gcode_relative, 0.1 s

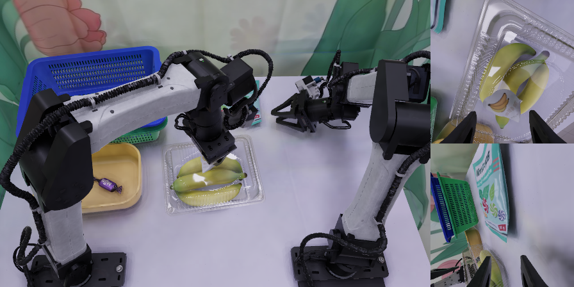R 367 -191 47, 22 83 -51, -14 -49 -86, 32. L 227 -10 121, 0 -4 -100, -85 -52 2, 60. Camera -128 -9 768, 50 -2 -87, -3 -100 0

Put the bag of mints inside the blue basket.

T1 G91 G1 X0.5 Y-0.1 Z-0.2 A0.0 B0.0 C0.0 S31.7
T2 G91 G1 X0.0 Y0.0 Z0.0 A0.0 B0.0 C0.0 S60.3
